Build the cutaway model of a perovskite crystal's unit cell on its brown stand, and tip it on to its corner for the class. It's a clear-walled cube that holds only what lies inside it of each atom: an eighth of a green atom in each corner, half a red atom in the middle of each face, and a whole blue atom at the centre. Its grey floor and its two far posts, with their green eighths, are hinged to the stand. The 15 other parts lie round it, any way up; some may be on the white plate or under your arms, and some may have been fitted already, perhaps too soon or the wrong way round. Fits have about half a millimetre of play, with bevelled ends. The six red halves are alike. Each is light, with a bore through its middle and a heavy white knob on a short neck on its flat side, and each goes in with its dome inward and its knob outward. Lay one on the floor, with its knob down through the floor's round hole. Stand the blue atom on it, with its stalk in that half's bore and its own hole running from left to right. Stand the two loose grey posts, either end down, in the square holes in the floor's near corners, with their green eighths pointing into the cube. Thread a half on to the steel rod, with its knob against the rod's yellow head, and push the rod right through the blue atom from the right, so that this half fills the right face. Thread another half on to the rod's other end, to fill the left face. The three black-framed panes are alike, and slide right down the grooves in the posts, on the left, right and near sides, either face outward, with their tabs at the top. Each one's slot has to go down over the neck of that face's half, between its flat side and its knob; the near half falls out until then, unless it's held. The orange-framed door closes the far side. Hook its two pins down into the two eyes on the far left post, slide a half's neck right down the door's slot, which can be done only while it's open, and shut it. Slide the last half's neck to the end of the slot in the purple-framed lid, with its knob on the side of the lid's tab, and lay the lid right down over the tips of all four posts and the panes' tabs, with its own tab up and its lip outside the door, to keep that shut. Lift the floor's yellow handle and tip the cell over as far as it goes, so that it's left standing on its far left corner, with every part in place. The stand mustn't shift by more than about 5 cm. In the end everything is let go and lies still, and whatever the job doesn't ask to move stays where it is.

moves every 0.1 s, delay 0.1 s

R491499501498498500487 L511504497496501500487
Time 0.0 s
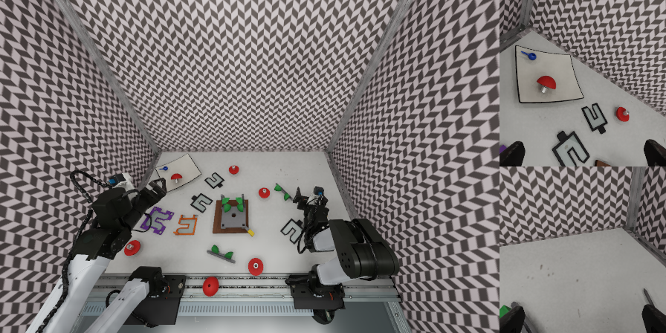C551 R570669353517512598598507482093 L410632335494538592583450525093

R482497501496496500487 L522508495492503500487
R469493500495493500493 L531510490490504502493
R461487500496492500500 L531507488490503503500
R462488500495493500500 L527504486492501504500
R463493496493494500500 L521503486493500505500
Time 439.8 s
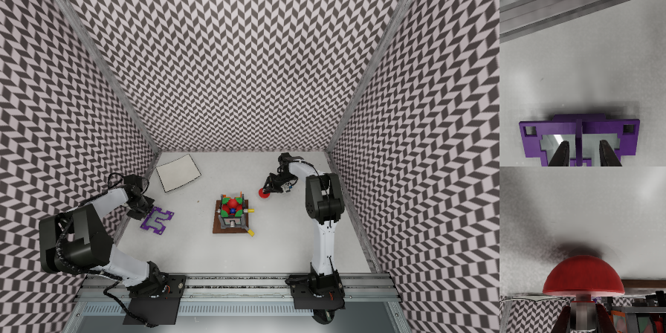C551 R518691362439579492513500401018 L374692331474596508528500596023

L497507500
L497508498500500501500
L497507498
L497505499
L497502500
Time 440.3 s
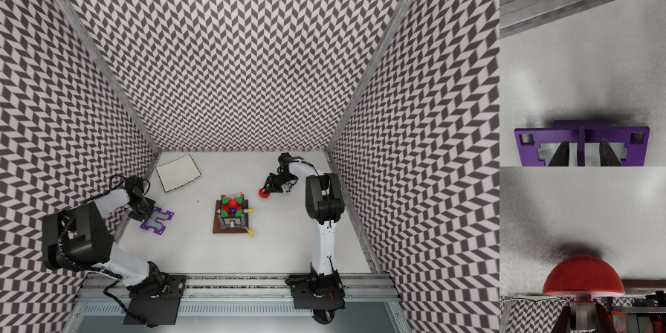C551 R518691362439579492513500401018 L374695331475596507528500596023

L497501500
L497501500
L498501500
hold
hold
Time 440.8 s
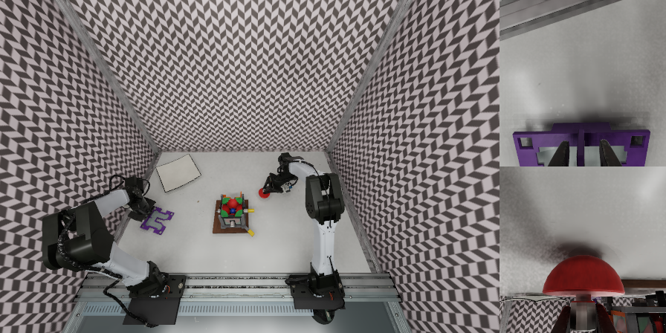C551 R518691362439579492513500401018 L373695331474596508528500596023

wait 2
L498500498
L497500497
L497500498
L498499499
hold
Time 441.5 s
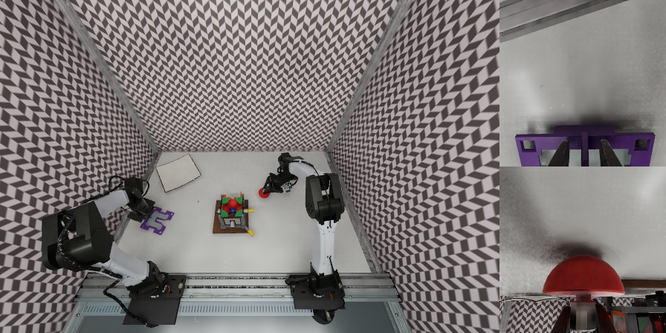C551 R518691362439579492513500401018 L373695331474596507528500596023

hold
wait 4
L499499500500500500477
L500499500500500500477
L500499500500500500492
hold
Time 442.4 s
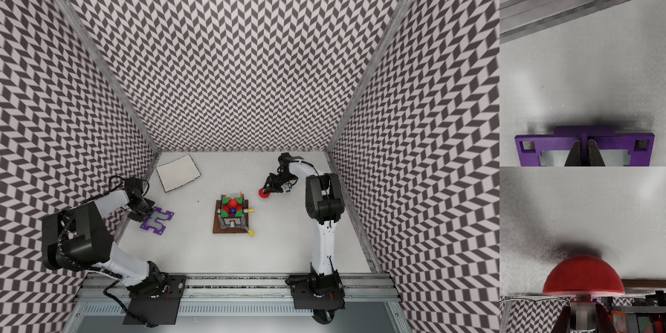C551 R518691362439579492513500401018 L373695331474596507528500596005

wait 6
R500492500 L500490500
R500483500 L500482500
R501476500 L500474501
R501471498 L499468502
R501469496 L500466501
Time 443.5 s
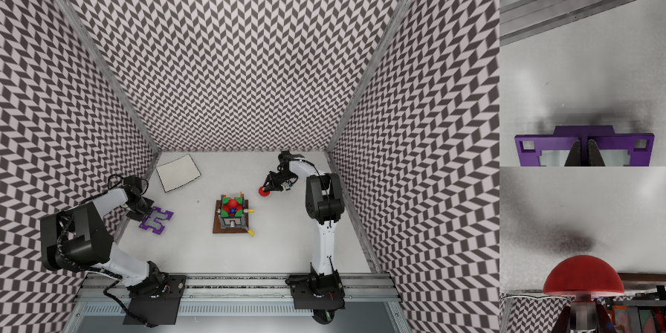C551 R518687364439579492513500401018 L373691331475596506528501596005

R501466495 L501467499
R501464497503500499490 L505468508504499500496
R500464499505500497490 L508468517508499501496
R499467501509500495490 L512467527513498502496
R498469505512500493490 L516465534517498502496
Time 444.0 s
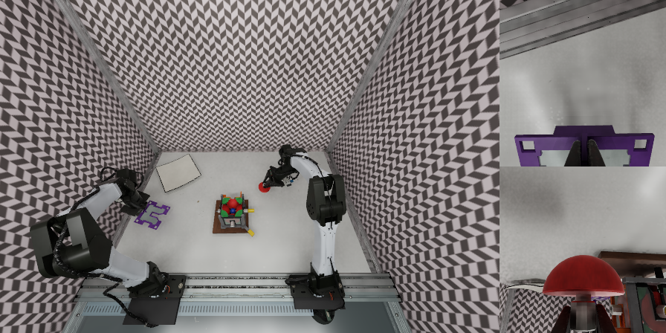C551 R517677364439579494513503401018 L373681334473596511528497596005

R499471507514500492490 L516464538519497501496
R501478508513500493490 L511470531516497501496
R501480513515501493490 L512472535518497500496
R500481517518501492490 L515472539521497499496
R498480520520501492490 L518468546524498499496
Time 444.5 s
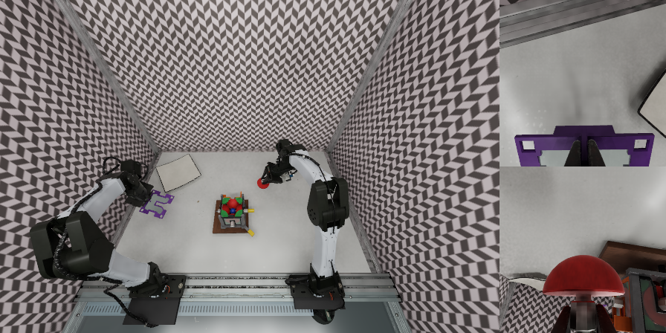C551 R515670366445584503515514402018 L378674344471593523527484595005

R496479521523501492490 L522466551526498498496
R495480521525502492490 L525465553528499498496
R497484519523502492490 L522469547525499497496
R496483522524503493490 L525471546525499496496
R496481525525504493490 L527472547525499494496
